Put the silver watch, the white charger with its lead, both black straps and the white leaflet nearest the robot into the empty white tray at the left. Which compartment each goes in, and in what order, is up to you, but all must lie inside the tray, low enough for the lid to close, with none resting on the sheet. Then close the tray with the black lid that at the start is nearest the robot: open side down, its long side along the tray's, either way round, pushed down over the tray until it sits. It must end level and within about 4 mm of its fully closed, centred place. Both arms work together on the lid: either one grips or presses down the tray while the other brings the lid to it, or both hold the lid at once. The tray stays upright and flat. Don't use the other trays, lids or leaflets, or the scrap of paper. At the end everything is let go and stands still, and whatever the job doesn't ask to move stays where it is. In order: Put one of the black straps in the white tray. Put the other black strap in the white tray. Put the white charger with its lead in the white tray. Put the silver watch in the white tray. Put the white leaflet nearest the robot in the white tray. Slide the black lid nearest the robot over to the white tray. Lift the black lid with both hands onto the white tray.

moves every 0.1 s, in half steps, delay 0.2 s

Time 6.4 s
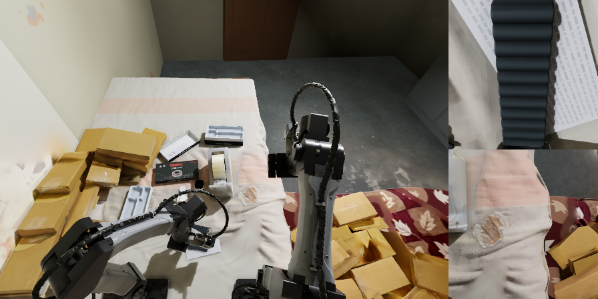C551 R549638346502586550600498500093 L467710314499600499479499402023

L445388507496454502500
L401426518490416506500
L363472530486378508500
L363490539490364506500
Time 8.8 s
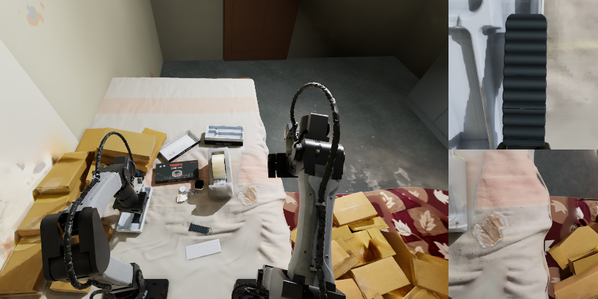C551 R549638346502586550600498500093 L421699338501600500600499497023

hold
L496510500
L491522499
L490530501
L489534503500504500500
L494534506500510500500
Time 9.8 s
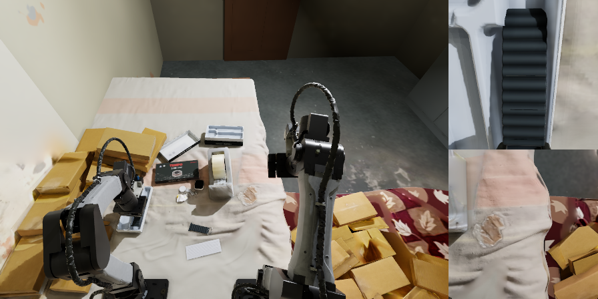C551 R549638346502586550600498500093 L420705337500600500600500496023

L501508503498506499500
L500508500497506501514
L500508500496506500510
L500506500497504501505
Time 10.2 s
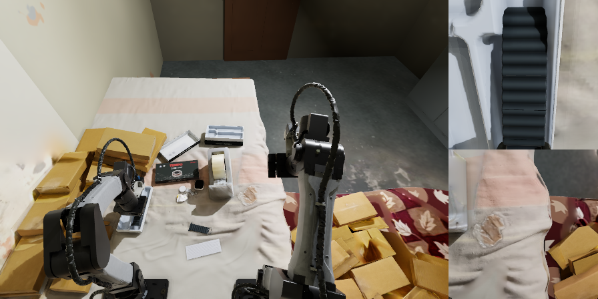C551 R549638346502586550600498500093 L419705338500600501600500494025

hold
hold
hold
hold
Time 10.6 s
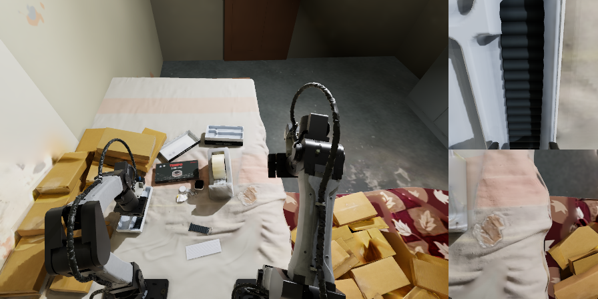C551 R549638346502586550600498500093 L419706338500600499600500493033

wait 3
L507462500501504498500
L512424500501510498500
L559420491501552498500
L607432480503594499500
L651464457496630500505
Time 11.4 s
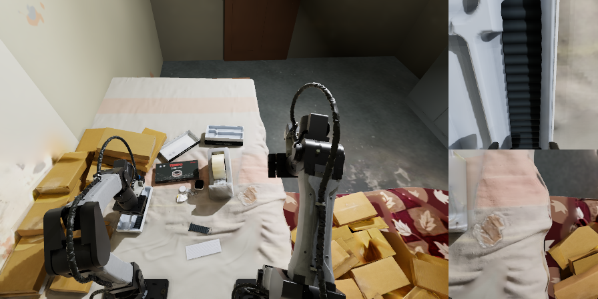C551 R549638346502586550600498500093 L420702339500600500599500489033

L656486449493642500505
L650500447493646500507
L645502451495648501500
L637502458496642500505
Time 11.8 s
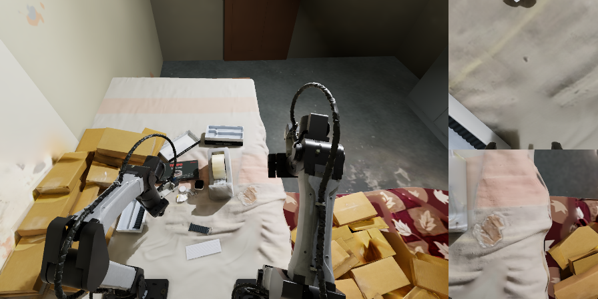C551 R549638346502586550600498500093 L444696336500600502571502430038

L632502466496634502500
L604498482498606499500
L578494490499580497500
L539494497499546497500
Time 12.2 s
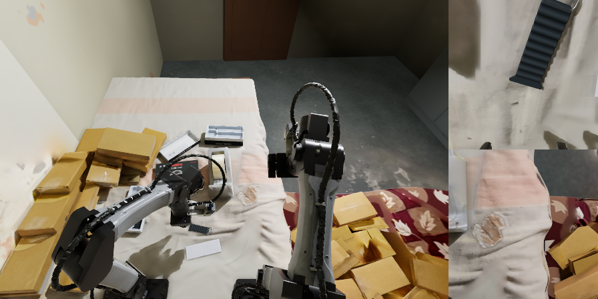C551 R549638346502586550600498500093 L471697328499600500496500400043

L521494501499526497500
L509494501499512497500
L506494501
L506494501
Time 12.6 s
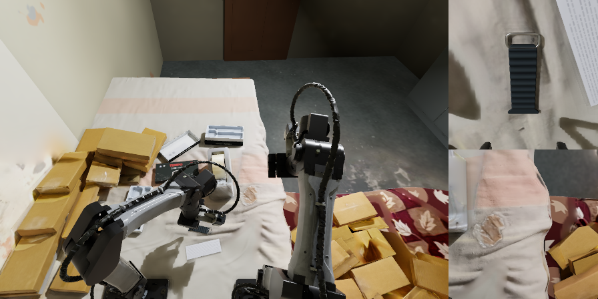C551 R549638346502586550600498500093 L475697328499600500478500402043

L506494501
L506496501
L503498499
hold
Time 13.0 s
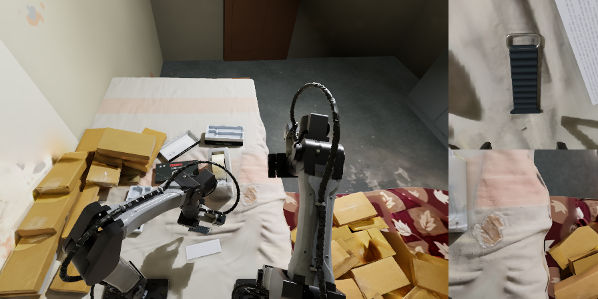C551 R549638346502586550600498500093 L475696328500600500476500403043

hold
hold
L514530492497496501500
L525560489497494501500
L525578489499494502500
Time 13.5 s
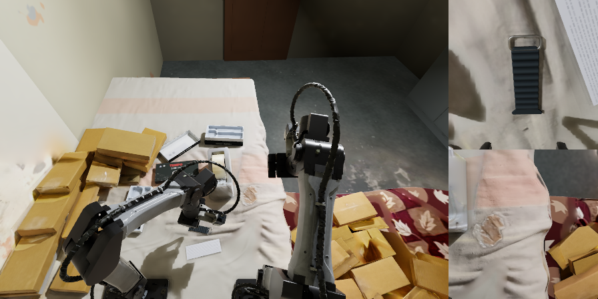C551 R549638346502586550600498500093 L476697328500600500476500403043

L515584490500494500500
L508564498502492497500
L509548505505492496500
L506530506505494496500
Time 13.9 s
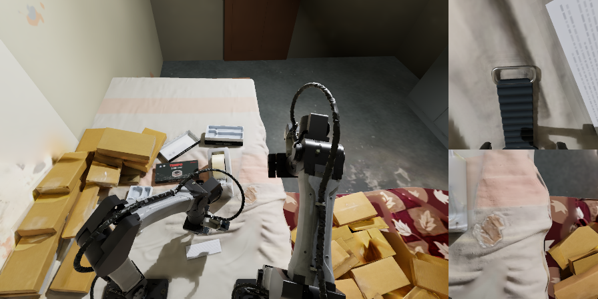C551 R549638346502586550600498500093 L478707326498600497475497403043

L502520504504494498500
L498514499
L498512496
L494512494499496502495
